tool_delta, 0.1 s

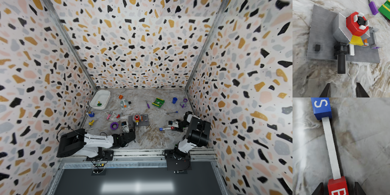R 259 879 358, -49 87 11, 10 -6 99, 42. L -114 841 321, 27 62 74, 87 -49 9, 35. Camera 898, 1 77 64, 100 -1 0

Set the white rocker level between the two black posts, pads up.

R500500502501501501501 L500500500500500500499
